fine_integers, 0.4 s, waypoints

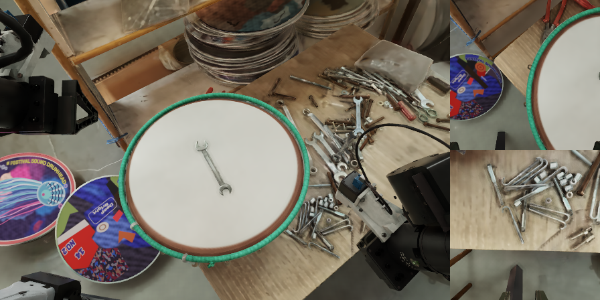R 164 -184 142, 27 27 -93, 73 -69 1, 18. L 240 281 312, 50 -10 -86, 3 -99 13, 92. Camera -8 -26 655, 53 15 -84, 15 -98 -8
16401,-18368,14247,-27078,-11720,-5402,1838,24048,28104,31249,29149,907,7804,9220

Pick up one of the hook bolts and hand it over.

16203,-19746,11302,-24600,-15167,-4932,1758,21244,22598,30761,27575,4178,7624,5069
